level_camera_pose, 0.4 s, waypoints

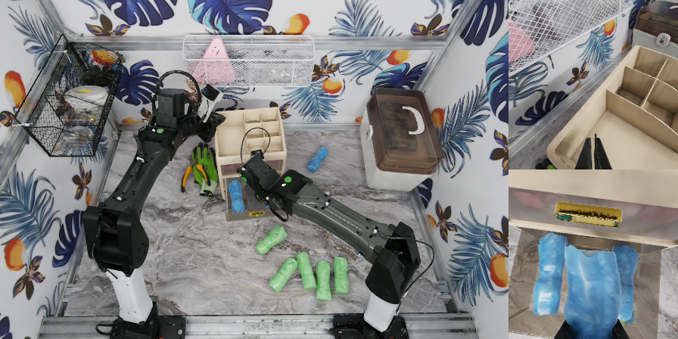R 24 751 427, -14 84 52, 97 1 25, 27. L -93 649 616, 64 44 63, 69 4 -72, 5. Camera 944, 1 83 56, 100 -1 0
R506688357486584552597501525027 L477662404564544563569504428005

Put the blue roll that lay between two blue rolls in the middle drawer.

R499686359493582558599499513022 L476668403562551560570498428005
